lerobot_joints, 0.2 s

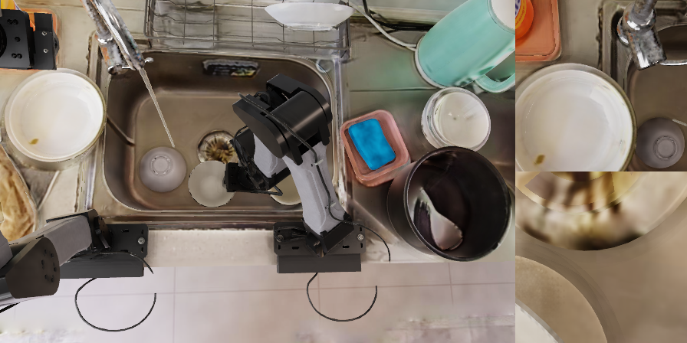R joints 36 132 24 31 -17 37, 147 -54 49, -1 36 -93, 1 -93 -36, 40. L joints 12 77 99 -85 6 11, 273 270 518, 44 0 -90, -1 -100 0, 92. Camera -5 5 1049, 18 -12 -98, -2 -99 12
{"right_j1.pos": 36.1, "right_j2.pos": 132.1, "right_j3.pos": 23.6, "right_j4.pos": 30.9, "right_j5.pos": -16.7, "right_j6.pos": 36.8, "right_grip.pos": 43, "left_j1.pos": 11.7, "left_j2.pos": 77.1, "left_j3.pos": 98.7, "left_j4.pos": -85.3, "left_j5.pos": 6.1, "left_j6.pos": 10.6, "left_grip.pos": 100}

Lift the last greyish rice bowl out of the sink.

{"right_j1.pos": 35.7, "right_j2.pos": 132.4, "right_j3.pos": 23.9, "right_j4.pos": 30.4, "right_j5.pos": -16.0, "right_j6.pos": 37.2, "right_grip.pos": 44, "left_j1.pos": 11.7, "left_j2.pos": 77.1, "left_j3.pos": 98.7, "left_j4.pos": -85.3, "left_j5.pos": 6.1, "left_j6.pos": 10.6, "left_grip.pos": 100}
